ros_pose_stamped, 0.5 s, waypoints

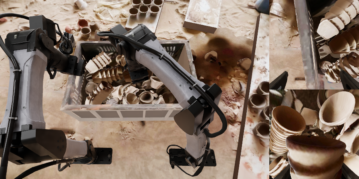R 324 12 205, 20 -4 -98, -93 -31 -17, 70. L 319 281 244, 29 4 -96, -13 -99 -8, 90. Camera 0 0 748, 41 4 -91, 1 -100 -4
right_pose: {position: {x: 0.3235, y: 0.0123, z: 0.2046}, orientation: {x: -0.804, y: 0.586, z: -0.092, w: 0.042}}
right_gripper: {position: 0.0699}
left_pose: {position: {x: 0.3192, y: 0.2808, z: 0.2438}, orientation: {x: -0.987, y: 0.068, z: -0.146, w: 0.029}}
left_gripper: {position: 0.0905}

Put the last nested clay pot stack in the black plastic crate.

right_pose: {position: {x: 0.3190, y: 0.0105, z: 0.1759}, orientation: {x: -0.805, y: 0.586, z: -0.087, w: 0.042}}
right_gripper: {position: 0.0295}
left_pose: {position: {x: 0.3191, y: 0.2808, z: 0.2437}, orientation: {x: -0.987, y: 0.068, z: -0.146, w: 0.029}}
left_gripper: {position: 0.0917}
